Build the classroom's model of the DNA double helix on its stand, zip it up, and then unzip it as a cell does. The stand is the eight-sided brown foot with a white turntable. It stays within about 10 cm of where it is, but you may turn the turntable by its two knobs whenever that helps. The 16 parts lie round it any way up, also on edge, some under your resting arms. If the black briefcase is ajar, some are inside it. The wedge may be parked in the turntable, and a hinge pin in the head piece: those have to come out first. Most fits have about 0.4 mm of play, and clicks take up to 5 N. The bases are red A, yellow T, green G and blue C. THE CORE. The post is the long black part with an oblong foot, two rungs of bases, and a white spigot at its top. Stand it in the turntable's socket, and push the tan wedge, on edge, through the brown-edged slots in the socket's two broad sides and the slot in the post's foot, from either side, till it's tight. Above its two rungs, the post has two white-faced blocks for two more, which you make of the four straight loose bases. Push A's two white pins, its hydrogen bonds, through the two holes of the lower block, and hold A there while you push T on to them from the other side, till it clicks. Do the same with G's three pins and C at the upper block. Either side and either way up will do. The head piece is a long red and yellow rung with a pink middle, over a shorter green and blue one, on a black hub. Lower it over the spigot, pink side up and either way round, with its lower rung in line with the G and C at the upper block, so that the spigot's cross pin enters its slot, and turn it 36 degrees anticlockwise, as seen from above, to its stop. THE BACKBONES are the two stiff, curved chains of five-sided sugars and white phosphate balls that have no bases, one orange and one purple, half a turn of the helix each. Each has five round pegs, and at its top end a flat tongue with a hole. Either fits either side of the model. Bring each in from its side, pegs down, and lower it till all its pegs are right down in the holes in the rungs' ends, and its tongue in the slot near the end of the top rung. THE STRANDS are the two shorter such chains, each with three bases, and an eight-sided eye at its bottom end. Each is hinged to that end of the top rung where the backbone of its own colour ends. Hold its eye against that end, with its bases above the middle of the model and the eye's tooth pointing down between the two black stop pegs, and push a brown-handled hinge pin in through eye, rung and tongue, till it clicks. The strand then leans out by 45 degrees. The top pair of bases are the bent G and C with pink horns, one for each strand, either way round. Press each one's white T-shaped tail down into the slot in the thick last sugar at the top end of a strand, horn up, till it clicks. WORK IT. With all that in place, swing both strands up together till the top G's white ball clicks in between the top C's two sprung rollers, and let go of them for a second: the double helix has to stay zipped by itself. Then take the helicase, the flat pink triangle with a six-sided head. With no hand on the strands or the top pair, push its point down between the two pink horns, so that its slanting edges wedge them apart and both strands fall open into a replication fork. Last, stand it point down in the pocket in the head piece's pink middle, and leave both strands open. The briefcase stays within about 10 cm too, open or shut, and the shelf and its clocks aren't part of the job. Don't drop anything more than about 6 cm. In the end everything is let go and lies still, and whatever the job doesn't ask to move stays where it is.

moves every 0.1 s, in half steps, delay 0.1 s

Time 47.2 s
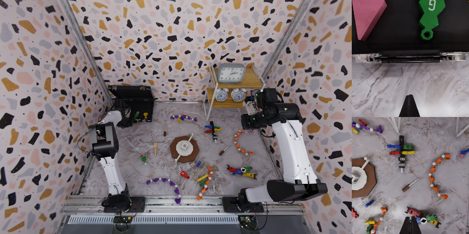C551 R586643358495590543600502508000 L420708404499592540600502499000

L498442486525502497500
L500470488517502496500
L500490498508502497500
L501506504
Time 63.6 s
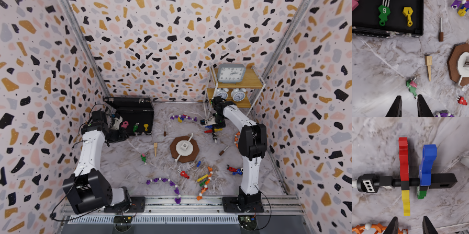C551 R575700396515597519494482598027 L436675357533584544593465497021

R501506490 L546416478577578527500
R503502494 L541420480575568527500
R503500494 L534430489566554522500
L529438494558544518500
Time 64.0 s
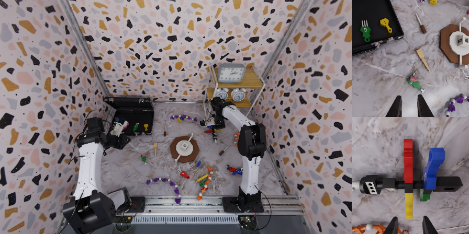C551 R575701395515597517493484598027 L441669349539576551590481460021

L523442505551536513500
L521446509545530513500
L518450515539524508500
L516450518536518505500
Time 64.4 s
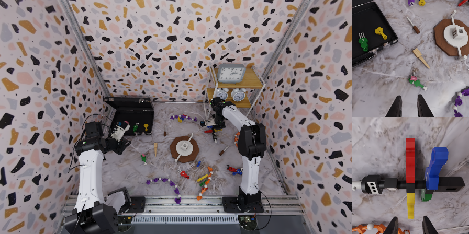C551 R575702394516597516493485599027 L443667345541573555584492447021

L513452522532514503500
L513452524532512501500
L511452524530512500500
L511452524530512500500
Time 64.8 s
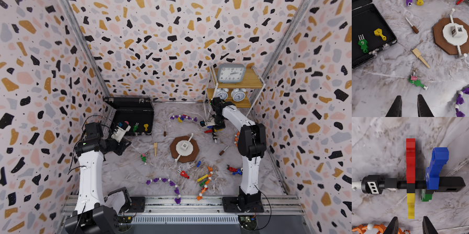C551 R575702394516597516493485599027 L444667345542572555583493445021

L508454525528510502500
L505460523524508501500
L501470520518504503500
L500478514512502502500
